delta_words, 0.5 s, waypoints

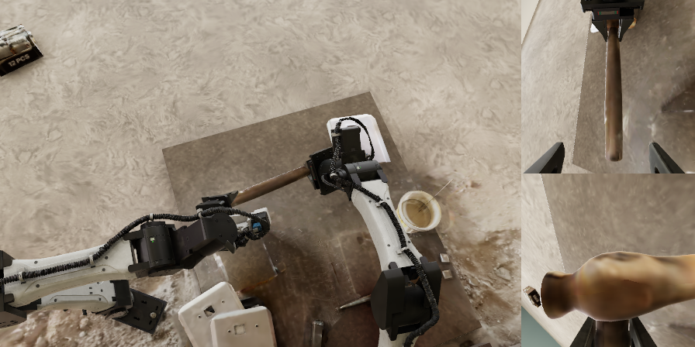R 164 930 425, -36 83 42, 33 53 -78, 27. L -15 815 277, 49 58 65, 31 58 -75, 68. Camera 1064, 4 91 40, 100 -4 0

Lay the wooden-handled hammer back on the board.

R left 4 up 10 away 1 tipaway 2 ccw 1 tipleft 2 close 27 L down 1 tipaway 0 close 1
